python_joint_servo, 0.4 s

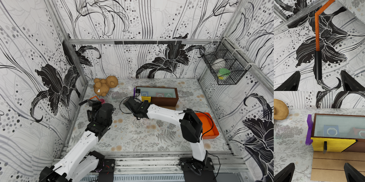R joints 57 117 95 -32 45 45, 370 54 168, 82 -3 -57, -4 -100 0, 88. L joints -25 52 37 -14 -68 91, 272 353 269, 68 71 -16, -44 23 -87, 70. Camera -146 69 908, 64 -1 -77, -2 -100 0
right.servo_j([1.003, 2.046, 1.659, -0.565, 0.781, 0.777])
right.gripper.move(0.088)
left.servo_j([-0.436, 0.908, 0.648, -0.240, -1.185, 1.595])
left.gripper.move(0.070)

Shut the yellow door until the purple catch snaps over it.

right.gripper.move(0.089)
left.servo_j([-0.452, 0.908, 0.677, -0.300, -1.210, 1.562])
left.gripper.move(0.071)
